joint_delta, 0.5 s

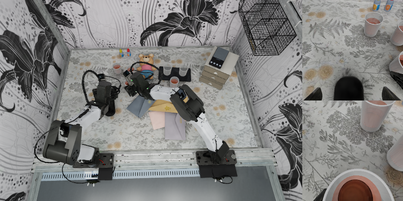R joints 45 140 98 4 0 0, 442 146 28, 55 57 -61, 72 -69 1, 58. L joints -16 80 35 5 -18 -16, 368 259 113, 80 12 -59, 14 -99 0, 76. Camera -166 21 995, 46 -1 -89, -3 -100 0

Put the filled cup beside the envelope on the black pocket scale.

R498500498519504504490 L500500500500500500501
